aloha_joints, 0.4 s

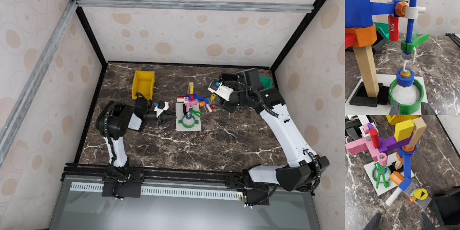R joints 24 77 84 -60 -17 -40, 292 -124 287, 41 51 -76, 89 -41 20, 42. L joints -15 110 32 59 68 15, 300 67 108, 12 -99 -12, -99 -12 6, 26. Camera -156 48 978, 46 3 -89, 5 -100 0
[-0.270, 1.918, 0.553, 1.029, 1.190, 0.262, 0.27, 0.422, 1.344, 1.462, -1.040, -0.303, -0.701, 0.45]

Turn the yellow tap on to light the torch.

[-0.281, 1.614, 0.355, 0.909, 0.936, 0.252, 0.28, 0.266, 1.649, 1.810, -1.388, -0.488, -1.018, 0.45]
